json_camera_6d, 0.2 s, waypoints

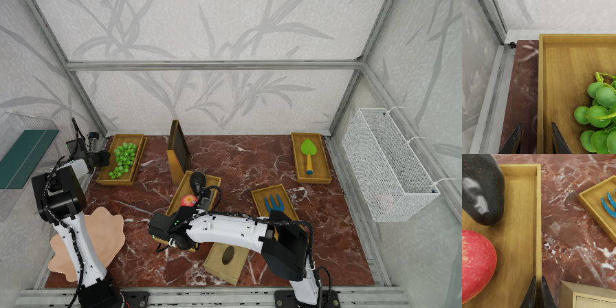R -82 209 800, 20 -4 98, 96 19 -18, 5. L -572 4 1094, -2 -21 98, 100 -3 2, 29. Camera 886, 0 -64 -77
{"right": {"position": [-0.082, 0.209, 0.800], "rotation": [0.182, -0.980, -0.081, 0.964, 0.194, -0.184], "gripper": 0.005}, "left": {"position": [-0.572, 0.004, 1.094], "rotation": [-0.030, -0.978, -0.206, 0.999, -0.034, 0.015], "gripper": 0.029}}

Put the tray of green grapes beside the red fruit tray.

{"right": {"position": [-0.061, 0.142, 0.817], "rotation": [0.180, -0.977, -0.116, 0.976, 0.192, -0.103], "gripper": 0.000}, "left": {"position": [-0.569, 0.009, 1.099], "rotation": [-0.014, -0.978, -0.207, 1.000, -0.017, 0.013], "gripper": 0.028}}
